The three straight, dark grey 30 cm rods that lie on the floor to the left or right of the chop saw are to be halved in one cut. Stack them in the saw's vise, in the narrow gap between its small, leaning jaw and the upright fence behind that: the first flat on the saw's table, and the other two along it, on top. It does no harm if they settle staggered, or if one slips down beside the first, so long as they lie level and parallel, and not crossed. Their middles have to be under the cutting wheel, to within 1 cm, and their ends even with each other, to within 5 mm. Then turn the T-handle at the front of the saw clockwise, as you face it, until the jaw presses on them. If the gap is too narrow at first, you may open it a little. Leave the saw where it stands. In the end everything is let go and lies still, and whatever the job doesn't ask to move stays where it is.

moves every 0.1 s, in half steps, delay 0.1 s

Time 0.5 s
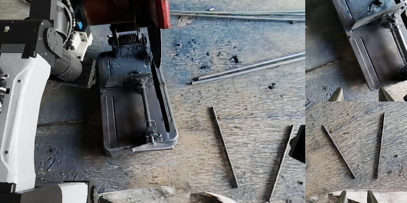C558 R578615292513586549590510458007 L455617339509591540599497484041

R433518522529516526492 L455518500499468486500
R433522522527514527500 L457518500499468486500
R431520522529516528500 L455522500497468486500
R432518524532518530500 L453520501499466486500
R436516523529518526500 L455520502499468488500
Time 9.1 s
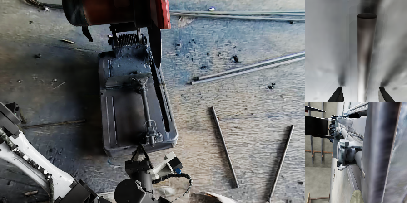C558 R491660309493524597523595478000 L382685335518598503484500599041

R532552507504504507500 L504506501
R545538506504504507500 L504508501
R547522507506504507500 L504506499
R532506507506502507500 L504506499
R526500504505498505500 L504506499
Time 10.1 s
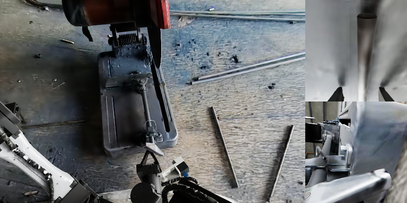C558 R499671310493523597519596479000 L382685335518598503484500599041

R536498504 L504506499
R530498503 L504506501
R521500501 L504506501
R514500499 L504506499
R512500499 L504506499
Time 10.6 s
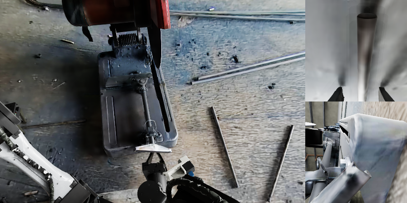C558 R503671311495522597518596479000 L382685335518598503484500599041

R512500497 L504508501
R512500497 L504506501
R512500497 L504506499
R510500500 L504506499
R506498501 L504508499
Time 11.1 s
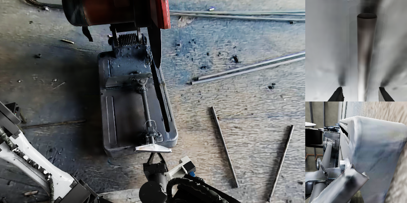C558 R503671311495522597519596480000 L382685335518598503484500599041

L504508499
L504506501
L504506499
L504506499
L504506499
L504504499500500498476
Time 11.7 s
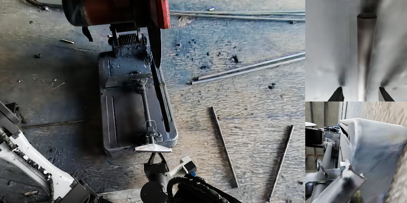C558 R504671311495522597520596480000 L382685335518598503484500599041

L504502499500500498476
L504502499500500498471
L503502497500500498483
L503502497500500498491
L503502497500500498491
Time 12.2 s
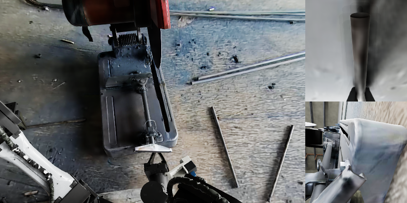C558 R504671311495522597520596480000 L382685336517598503485500599010

L503502497500500498491
R500500482 L503492497502500500491
R500500465 L503482497502500501491
R501496452500500502500 L503452497508500506491
R498486449501500506500 L504422499513500513491
R502482467502502508500 L504422499513500513491
R517462484499502513500 L514390505515502511491
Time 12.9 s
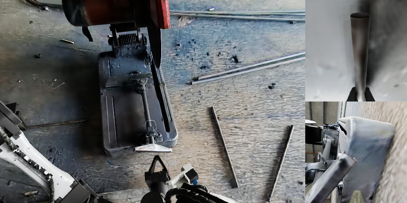C558 R504671304493522597521596480000 L383684335516599503485499599010

R532446495495500514500 L527368510518504508491
R543420498492494518540 L553346508518506500491
R548414501488488517540 L574330507519508493491
R528464496482486504525 L561362504517506492491
R522490505465482498500 L581378505517506492491
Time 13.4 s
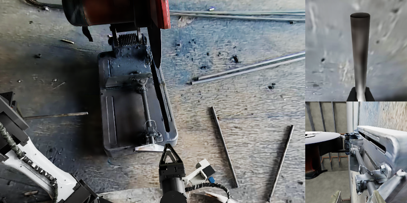C558 R514648305492513599501599487039 L388666337513599510489492599010

R517500521450480495500 L607394501516506490491
R516490533447482500500 L622410502517506492491
R501482531450482506500 L626426503517504492491
R487522524443480501500 L613444502517500494491
R483542508451482499500 L576458501515496494491
